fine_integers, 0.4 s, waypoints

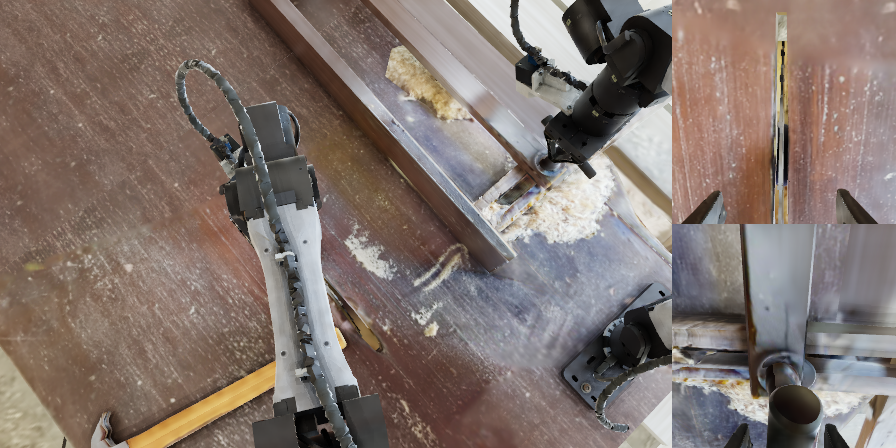R 259 -338 103, -2 0 -100, 2 -100 -1, 41. L 452 23 55, 23 2 -97, 0 -100 -2, 60. Camera 239 90 780, 20 -17 -97, -65 -76 0
25874,-33751,10288,-31361,-331,315,4120,45246,2278,5475,-31038,-39,-3541,5962

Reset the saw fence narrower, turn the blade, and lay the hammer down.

25883,-33745,10400,-31415,-433,275,4160,40142,-4843,13278,-30936,305,-5287,5996
